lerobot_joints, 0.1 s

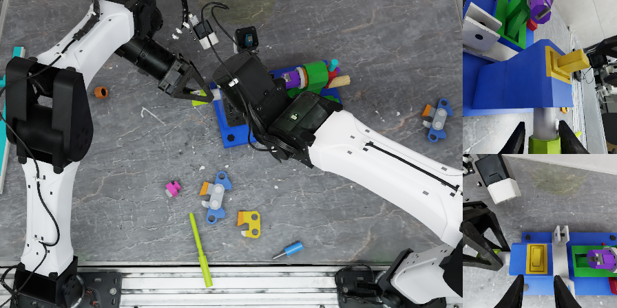R joints 48 95 71 -27 25 26, 345 -28 173, 69 15 -70, 22 -98 0, 32. L joints -16 138 114 -84 61 52, 367 47 106, -38 -81 -45, -64 -12 75, 36. Camera 3 6 815, 32 -1 -95, -1 -100 1
{"right_j1.pos": 48.1, "right_j2.pos": 94.7, "right_j3.pos": 71.5, "right_j4.pos": -26.9, "right_j5.pos": 24.7, "right_j6.pos": 25.9, "right_grip.pos": 34, "left_j1.pos": -16.1, "left_j2.pos": 138.4, "left_j3.pos": 114.5, "left_j4.pos": -83.9, "left_j5.pos": 61.3, "left_j6.pos": 51.5, "left_grip.pos": 38}

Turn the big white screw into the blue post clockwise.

{"right_j1.pos": 48.1, "right_j2.pos": 94.7, "right_j3.pos": 71.5, "right_j4.pos": -26.9, "right_j5.pos": 24.7, "right_j6.pos": 25.9, "right_grip.pos": 34, "left_j1.pos": -16.2, "left_j2.pos": 138.5, "left_j3.pos": 114.2, "left_j4.pos": -84.5, "left_j5.pos": 61.4, "left_j6.pos": 51.2, "left_grip.pos": 37}
